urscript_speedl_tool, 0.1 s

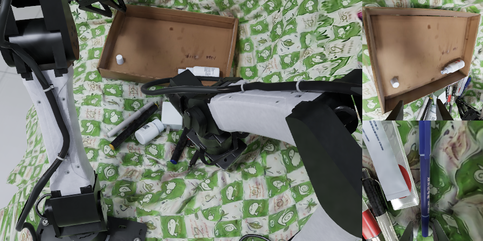R 81 688 319, 17 97 18, 70 1 -71, 21. L -142 553 594, 52 85 6, 84 -50 -19, 35. Camera 713, 0 87 50, 100 0 0

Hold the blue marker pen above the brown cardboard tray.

speedl(in_tool([0.006, -0.001, -0.003, 0.02, -0.01, 0.02]), a=5) # right
rq_move(199) # right
speedl(in_tool([0.000, 0.000, 0.000, 0.00, 0.00, 0.00]), a=5) # left
rq_move(156) # left
